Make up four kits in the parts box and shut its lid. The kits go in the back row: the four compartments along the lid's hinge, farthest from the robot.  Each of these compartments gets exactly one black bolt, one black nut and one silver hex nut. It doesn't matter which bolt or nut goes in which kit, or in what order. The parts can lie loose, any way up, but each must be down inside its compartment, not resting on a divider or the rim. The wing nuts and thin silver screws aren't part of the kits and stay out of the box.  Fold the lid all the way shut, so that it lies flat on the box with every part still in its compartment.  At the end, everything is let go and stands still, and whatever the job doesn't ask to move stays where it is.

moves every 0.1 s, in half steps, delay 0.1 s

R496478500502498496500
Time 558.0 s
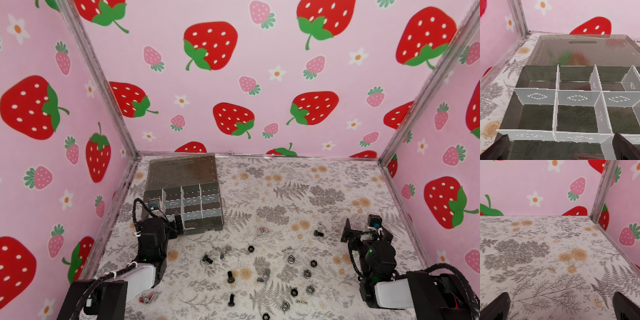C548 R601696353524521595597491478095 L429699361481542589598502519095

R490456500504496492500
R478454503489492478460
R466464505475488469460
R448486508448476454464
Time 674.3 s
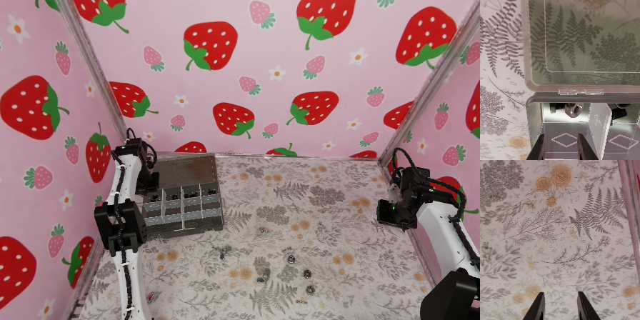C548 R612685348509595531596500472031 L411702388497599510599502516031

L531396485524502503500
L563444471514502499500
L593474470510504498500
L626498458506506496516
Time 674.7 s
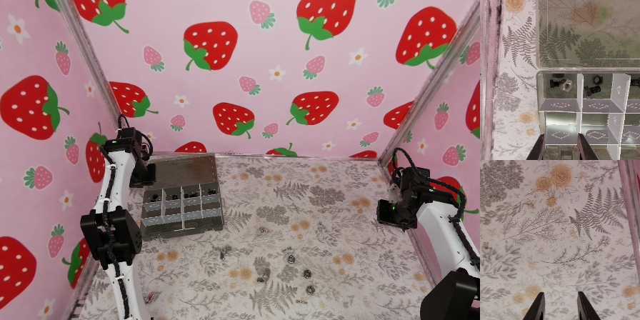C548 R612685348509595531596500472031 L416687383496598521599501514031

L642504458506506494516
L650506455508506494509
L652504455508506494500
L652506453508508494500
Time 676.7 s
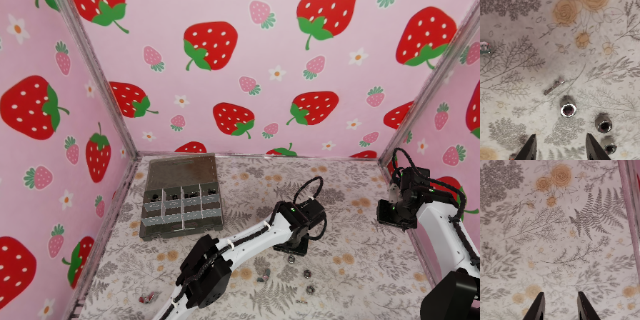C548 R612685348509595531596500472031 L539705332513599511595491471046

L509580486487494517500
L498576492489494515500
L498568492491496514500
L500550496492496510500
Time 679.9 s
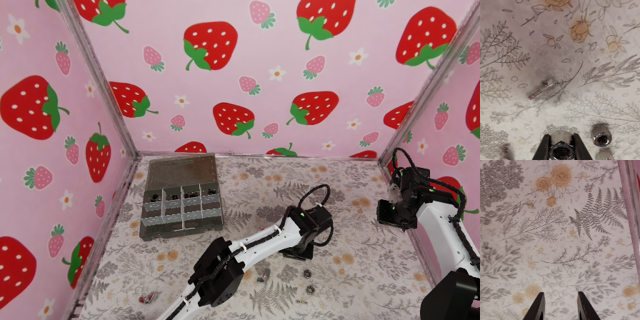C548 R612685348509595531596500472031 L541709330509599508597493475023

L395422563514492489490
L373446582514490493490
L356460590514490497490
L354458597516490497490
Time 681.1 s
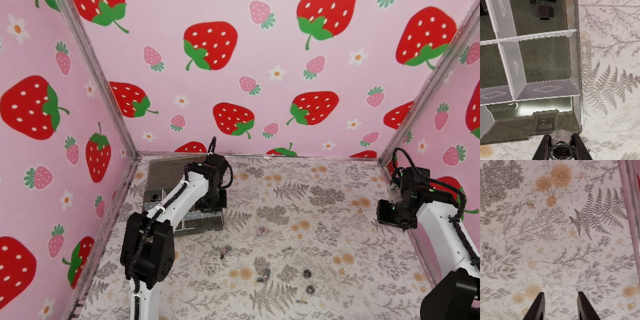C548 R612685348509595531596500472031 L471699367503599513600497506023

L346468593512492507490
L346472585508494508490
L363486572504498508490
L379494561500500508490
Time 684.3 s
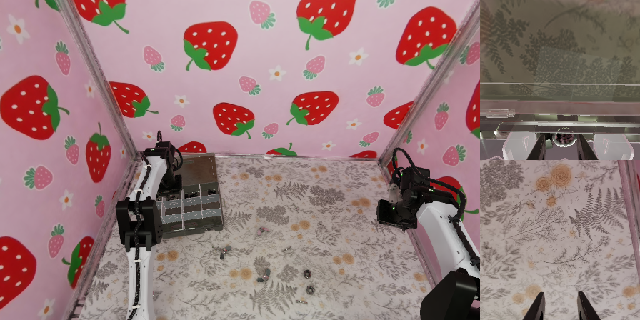C548 R612685348509595531596500472031 L430714391497600506599503515030

L500450502510500500500
L498402504520500499500
L500370500528500501500
L500362494530500501500
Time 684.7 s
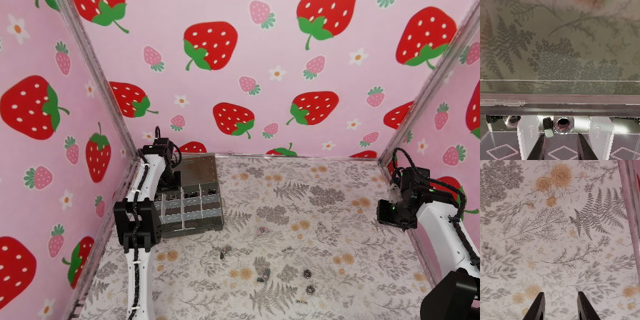C548 R612685348509595531596500472031 L430706392496599512599502515030

L515390477524502499500
L531426469516504499500
L562478453506508498500
L592504448500512498500
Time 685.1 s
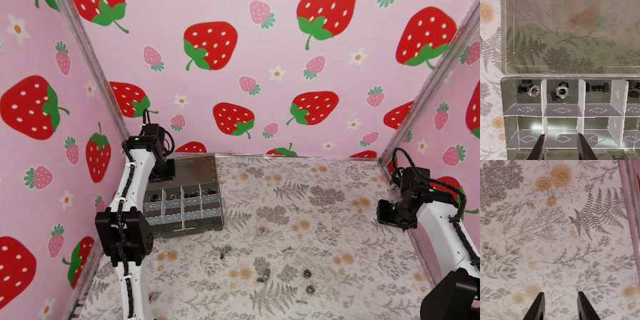C548 R612685348509595531596500472031 L430684388496596527599500515030

L627526432498518496516
L643534428498522496516
L649536419498522496510
L649532419500524496500
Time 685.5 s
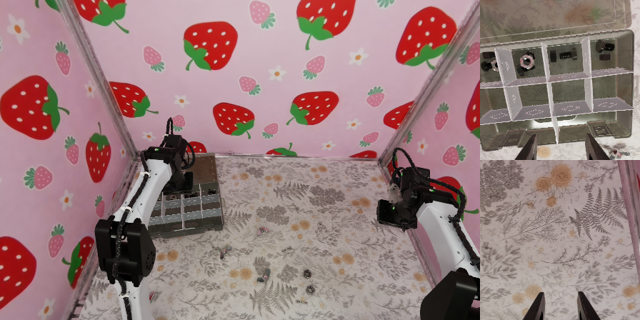C548 R612685348509595531596500472031 L450685373500597523600500502046

L649530419500524496500
L646532415498526496500
L646556413492526500500
L646580407484528503500
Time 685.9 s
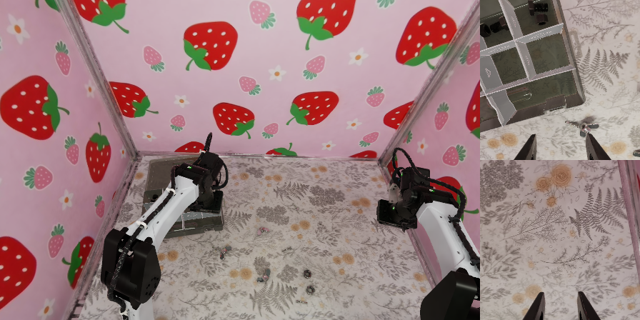C548 R612685348509595531596500472031 L474688358505598521599499483046

L646578405484528505500
L644568404486528503500
L644564402488526503500
L644558400490526502500
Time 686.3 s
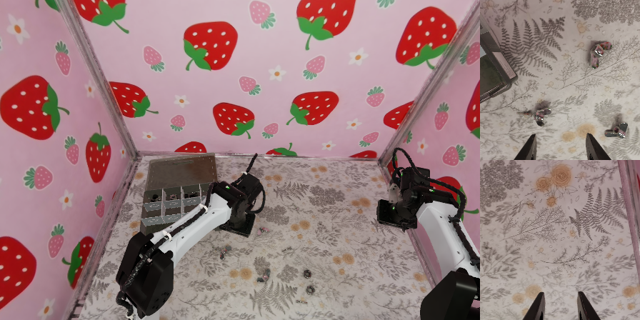C548 R612685348509595531596500472031 L499693342508598516593498464046

L648554399490524500500
L652548403492524498500
L650546401492522498500
L648548397490520500500
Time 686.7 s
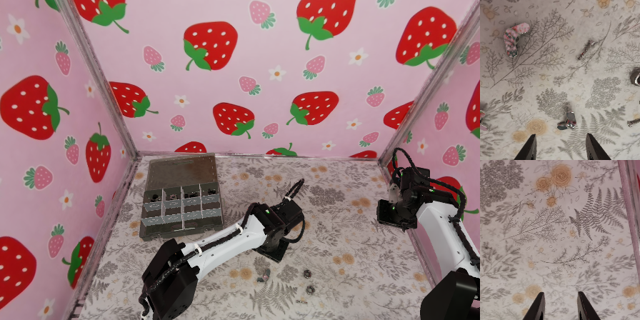C548 R612685348509595531596500472031 L523697326511598513585497447046

L632556402488516503500
L616564407486512507500
L583580426487506513500
L559588441487502517500
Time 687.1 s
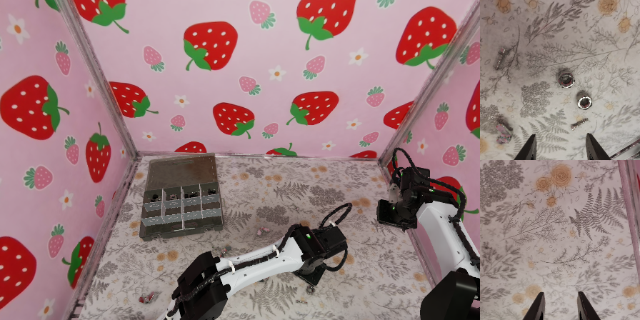C548 R612685348509595531596500472031 L546700312517598511577494437046

L526602463487500521500
L507610476487498523500
L495604484487496523500
L495596486489496521500
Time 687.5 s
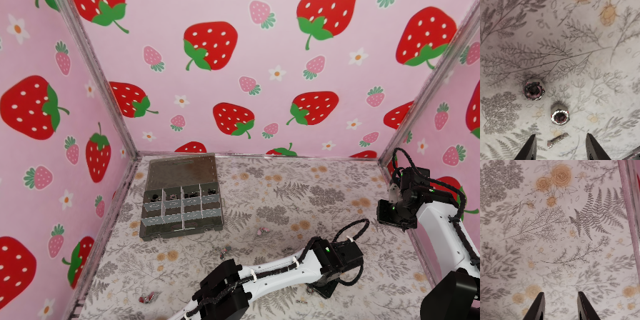C548 R612685348509595531596500472031 L553709307512599508576496436046

L495578488491498516500
L493566488491498514500
L491554488492498510500
L491548488492498510500
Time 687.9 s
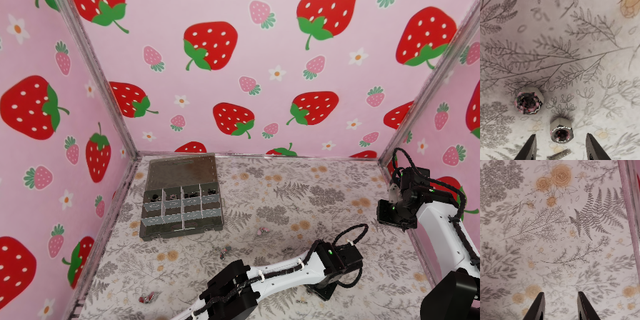C548 R612685348509595531596500472031 L554715307508599506577498436046

L491546486492498510500
L489546486492498510500
L491546486492498510500
L491546488492498510500
L492542490494498508500
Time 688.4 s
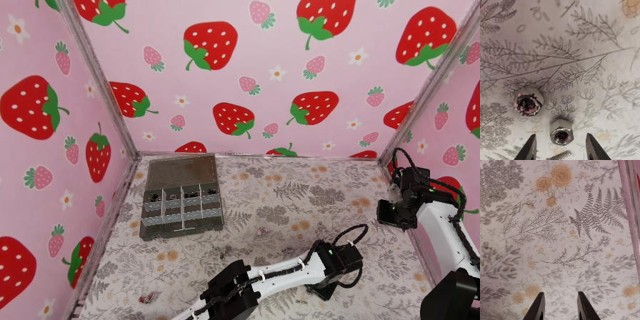C548 R612685348509595531596500472031 L553716307507600506577498436046

L492530492496498506500
L496510496
L498502496
L500502498
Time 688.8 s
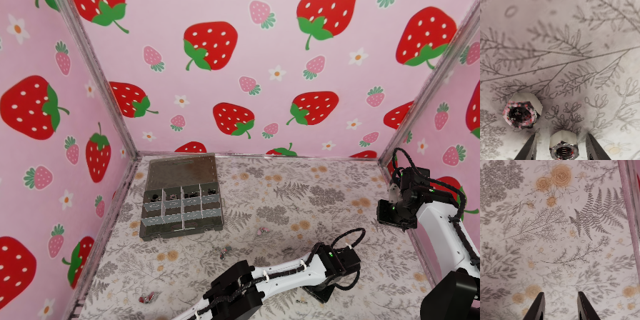C548 R612685348509595531596500472031 L552721306504600504578499437046

hold
hold
hold
hold
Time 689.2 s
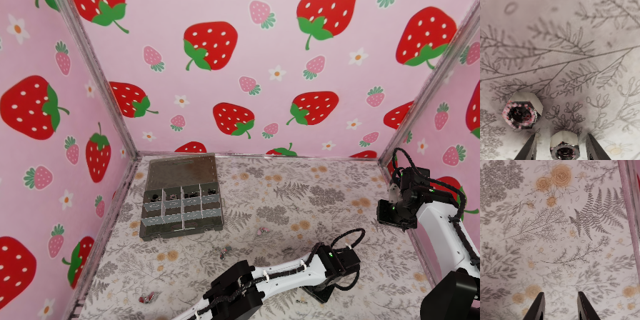C548 R612685348509595531596500472031 L552721306503600503578500437046

hold
hold
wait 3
L500498500500500500460
L500498500500500500460
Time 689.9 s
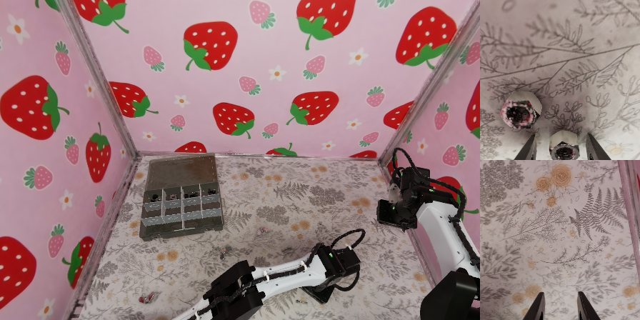C548 R612685348509595531596500472031 L552721306503600503578500437037

L500498500500500500473
L500498500500500500476
L502498500500500500476
L502498500500500500476
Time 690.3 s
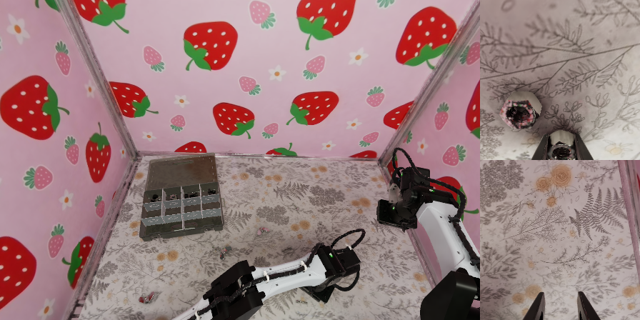C548 R612685348509595531596500472031 L552721306503600503578500437024

L508448504503500488490
L514400505507500478490
L506372510509500474490
L499352514511498470490
L469368531511494473490
L444396547509490482490
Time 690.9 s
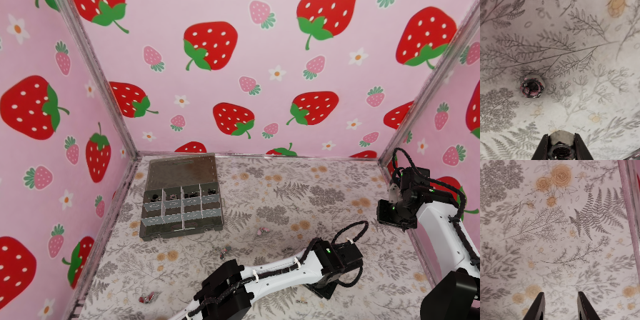C548 R612685348509595531596500472031 L552707306512599506578494437024

L411434580508484490490
L395456607508478494490
L379466621510474496490
L375466626512472493490
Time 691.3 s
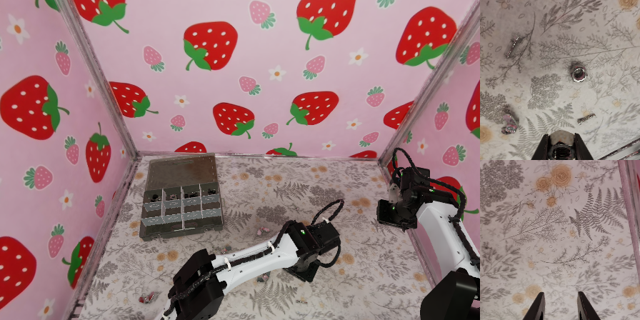C548 R612685348509595531596500472031 L537699316513599509584493446024

L375460624514472493490
L373458626516472493490
L373456626516470495490
L367460624516470497490
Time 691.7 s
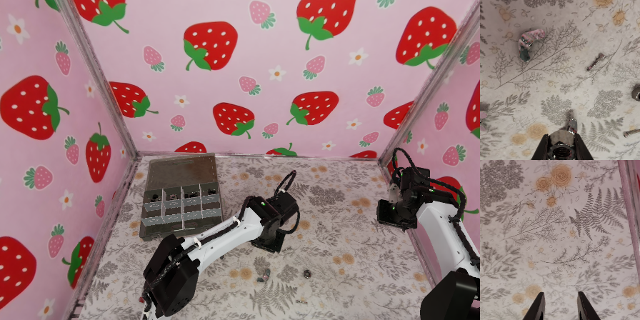C548 R612685348509595531596500472031 L516697335512599513592494462024

L365490622510468502490
L363518618502470508490
L363514618504470508490
L365504620504470506490
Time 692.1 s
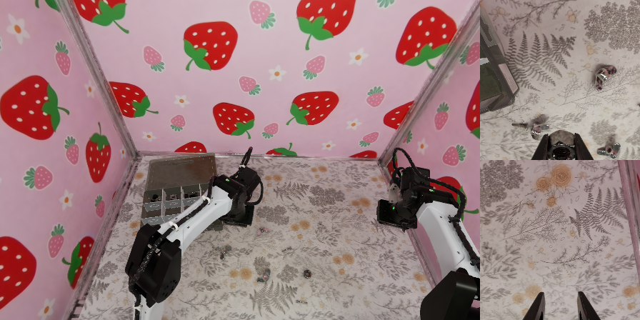C548 R612685348509595531596500472031 L493696354508598516598495482024

L365488622508472504490
L363474624510472502490
L363474618510474502490
L365480610508476504490
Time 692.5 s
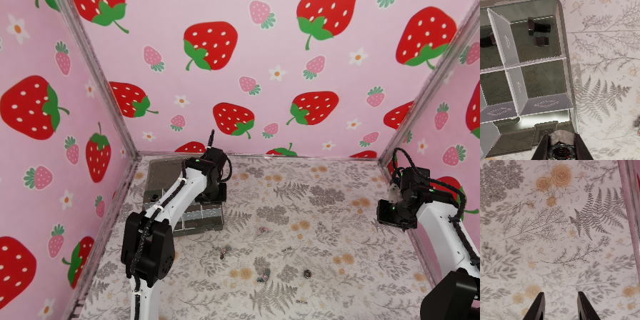C548 R612685348509595531596500472031 L472695374505598521600495501024

L380494591502482504490
L395504577498486504490
L426526551492494504490
L447542530488498505490
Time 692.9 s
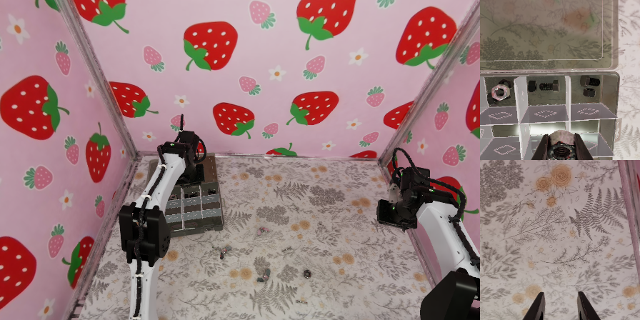C548 R612685348509595531596500472031 L453693391502597525599495515024

L470566507482500505490
L486580499480502505490
L492578498480502503490
L494572500484502503490
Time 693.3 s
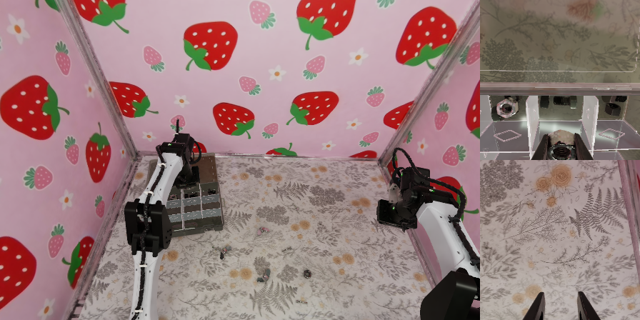C548 R612685348509595531596500472031 L448704393500599516599498517024

L494550504490502502490
L494532500494502502490
L492512502
L494504504
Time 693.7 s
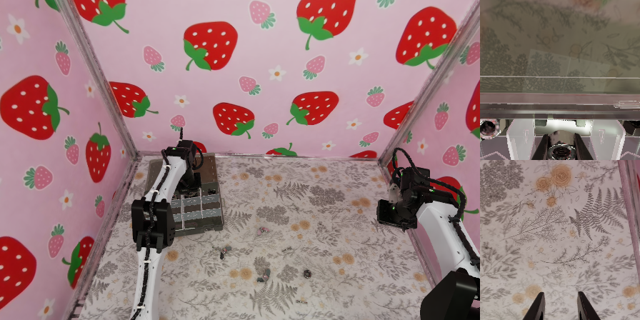C548 R612685348509595531596500472031 L448713393499600510599500516024

L494502504
L494502504
L494502504
L494502504
L494502504
L494502502
L496502500
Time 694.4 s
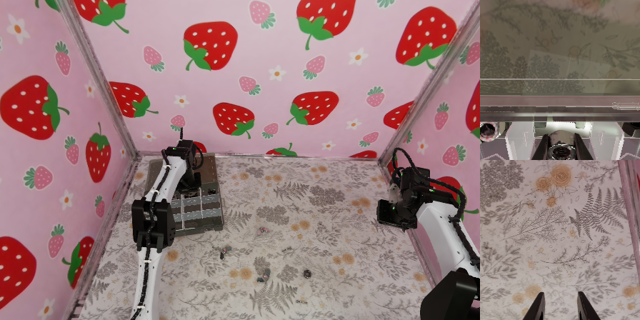C548 R612685348509595531596500472031 L448713393499599510599499515024

hold
hold
L498502500498500500514
L498502500498500500507
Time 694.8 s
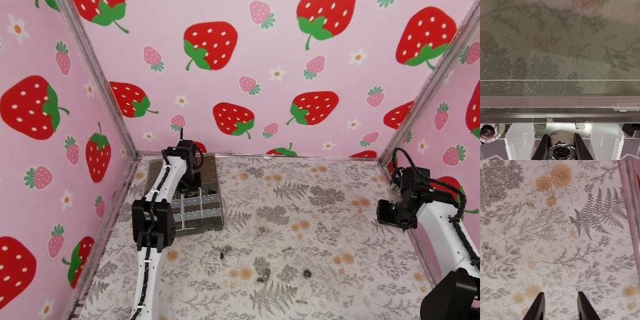C548 R612685348509595531596500472031 L448713393499599510599500515024

L498500500500500500506
L498500496
L498500496
L498498496
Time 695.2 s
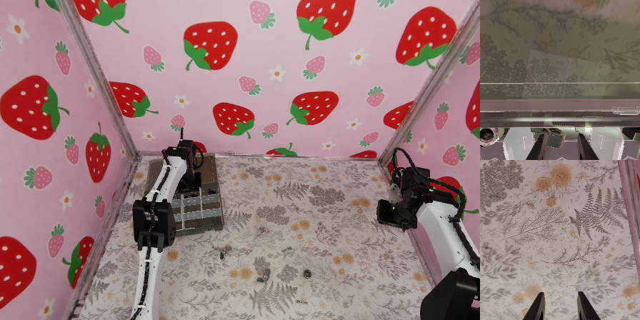C548 R612685348509595531596500472031 L448713394499599510599500515031

L498496498
L498444502512498499500
L500388508524498497500
L500352508534500497500
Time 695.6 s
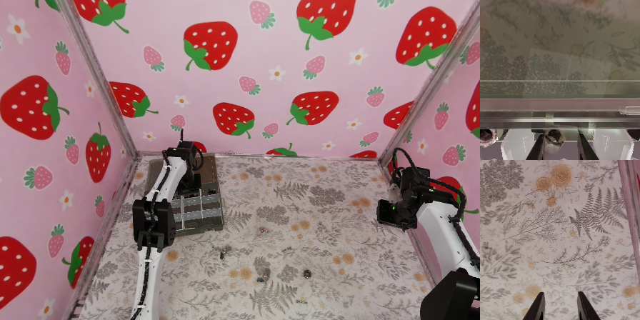C548 R612685348509595531596500472031 L448714393499600509599500515031

L500330508540500496500
L514348491536504496500
L527378483530508497500
L558430463518520499500
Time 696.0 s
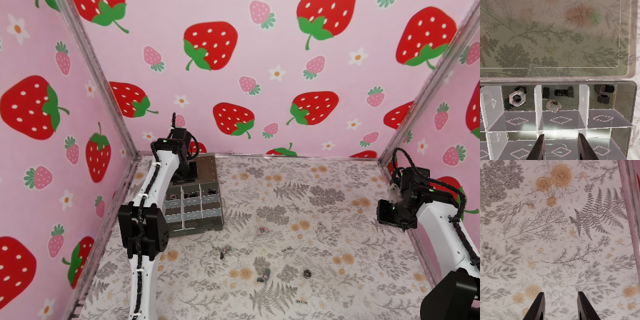C548 R612685348509595531596500472031 L448691392500597524599496514031

L588462452512530499500
L625488434508544502515
L643494426508552502515
L651494421510558500509
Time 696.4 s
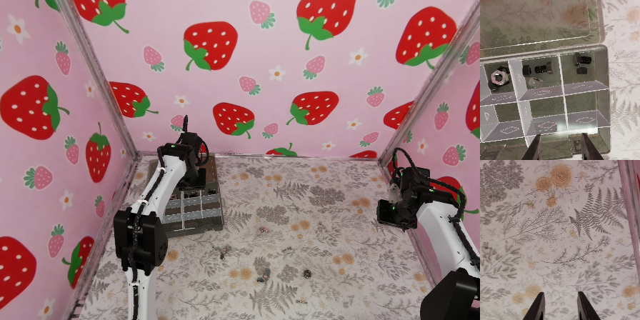C548 R612685348509595531596500472031 L460689380503597523600497499041

L651490421512558499500
L649490421512560497500
L649492419512560495500
L650520415506562498500
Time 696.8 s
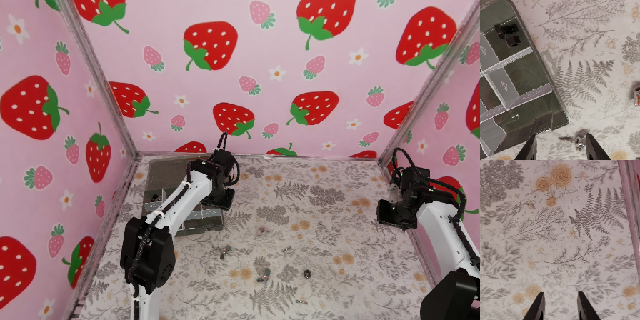C548 R612685348509595531596500472031 L483692364507598520595500468046

L650546413498562500500
L652542409500562500500
L654536409500562498500
L652532405502562496500
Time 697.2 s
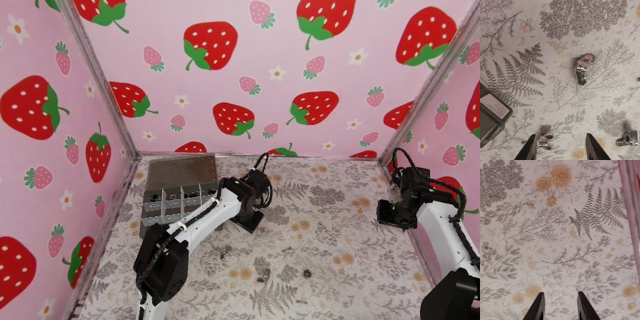C548 R612685348509595531596500472031 L506697349511598516579501438046

L652526405502560494500
L656518407504560492500
L662512409504558490500
L648518415504552490500
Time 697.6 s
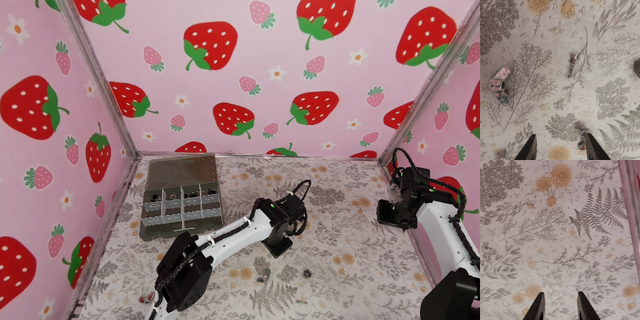C548 R612685348509595531596500472031 L528702332514598512555502416046

L633526418500546492500
L597540436498536498500
L576548453496526500500
L547558472494516504500
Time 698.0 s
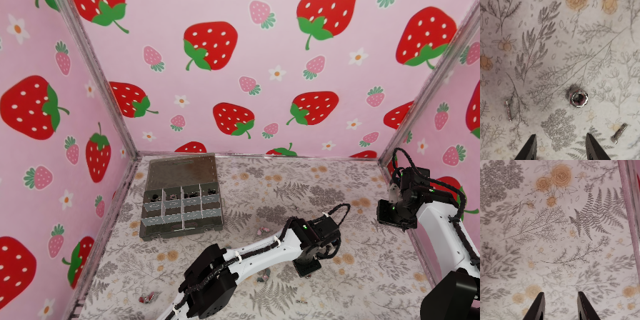C548 R612685348509595531596500472031 L547707320519598509534502406046

L529566483492510508500
L520560489492506506500
L516554491492504506500
L514536491494502502500
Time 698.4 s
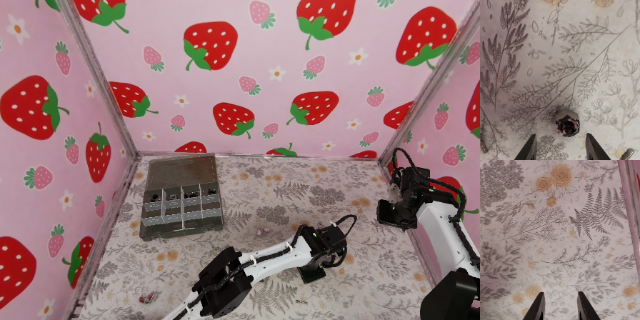C548 R612685348509595531596500472031 L551717319514599506529502404046

L518522493
L516510491
L518506491
L518506491
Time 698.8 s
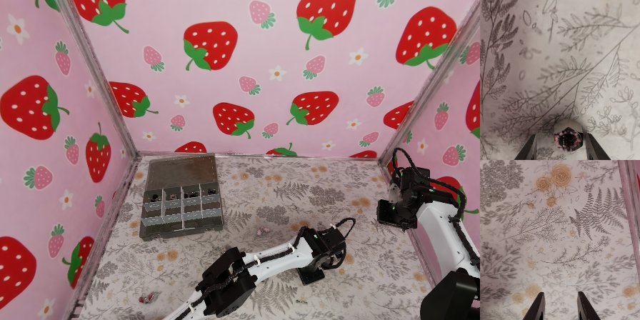C548 R612685348509595531596500472031 L550720318512599505529501404046

L516506493
L516506493
L516506493
L516506495
L514504495
L510500496
L506498496
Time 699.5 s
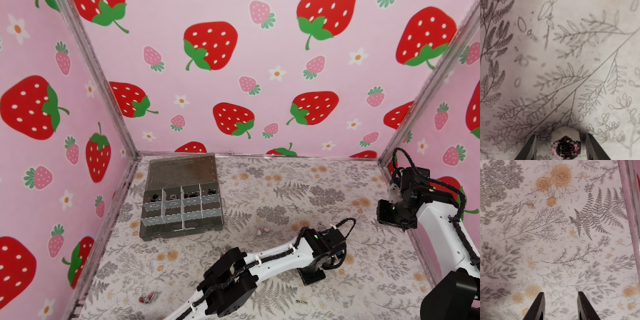C548 R612685348509595531596500472031 L552721318513599504529500404046

L504498498
hold
hold
hold
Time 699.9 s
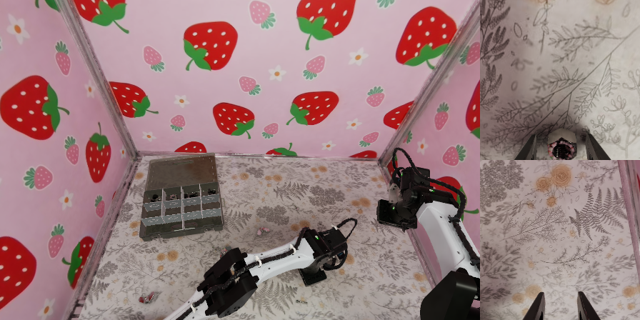C548 R612685348509595531596500472031 L553721318514599504528500404046

hold
hold
L498500500500500502460
L498500500500500502460
L496500500500500502474
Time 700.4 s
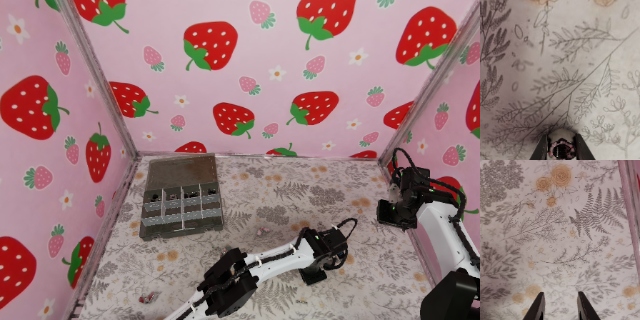C548 R612685348509595531596500472031 L553721318514599504528500404025

L494502498500500504478
L494502498500500504478
L494502498500500502478
L502452502504500492490
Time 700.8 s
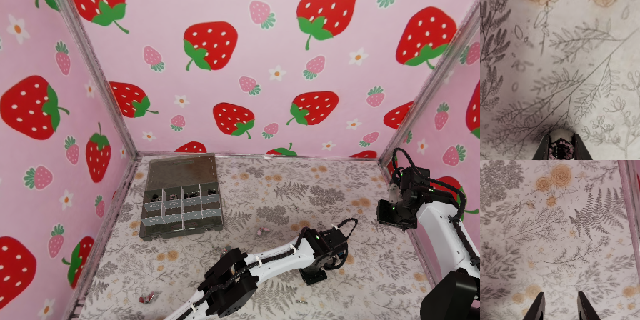C548 R612685348509595531596500472031 L553721318514599504528500404023

L508404506509500482490
L497382512511496479490
L487364521511492475490
L460374542511480477490
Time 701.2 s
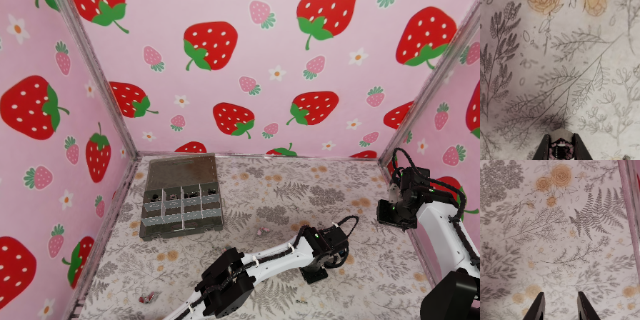C548 R612685348509595531596500472031 L553714318517598505528500404023

L435396561509470482490
L404428594505456486490
L391446617503446486490
L383450625505440486490
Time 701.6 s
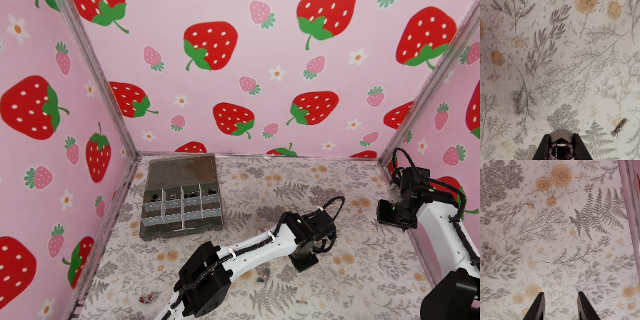C548 R612685348509595531596500472031 L542702326521597509542500409023

L383448625505436484490
L385442623507436482490
L385438621509436482490
L381472621503436486490
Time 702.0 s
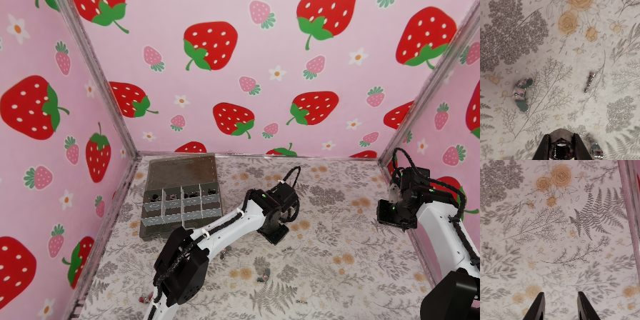C548 R612685348509595531596500472031 L522699345520597515569497428023

L379506617496434492490
L377504616496434490490
L379494615497436488490
L383478617501438486490
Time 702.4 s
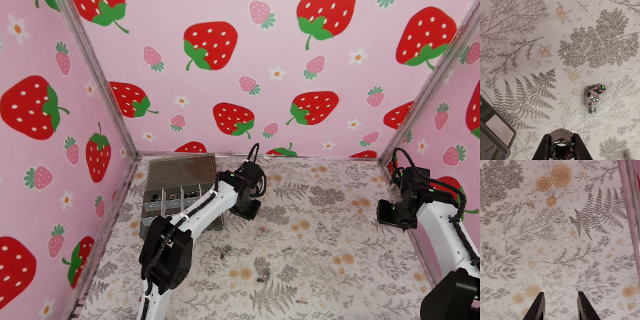C548 R612685348509595531596500472031 L501699364516597520590494457023

L385462619503438484490
L387462613503442482490
L387470607501444482490
L402488584497452486490
